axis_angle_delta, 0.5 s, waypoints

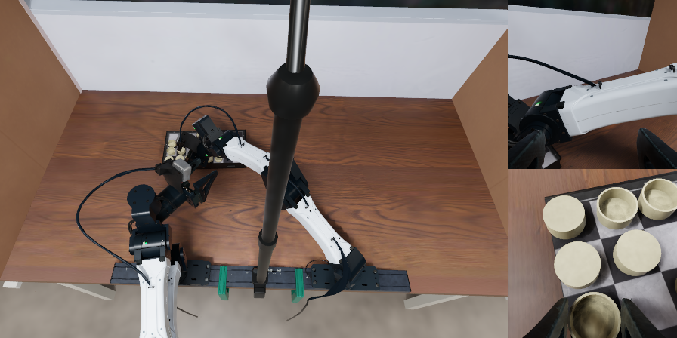R 403 269 61, 16 69 -71, 98 -22 1, 30. L 203 156 320, 77 -63 -1, -63 -77 9, 58. Camera -196 21 996, 51 1 -86, 3 -100 1

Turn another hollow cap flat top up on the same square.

right position: 0.1 0.2 6.1; rotation: 1.00 0.00 -0.08 6.0; gripper: 2.5
left position: 0.0 0.0 0.0; rotation: 0.44 -0.90 0.01 0.1; gripper: 5.8
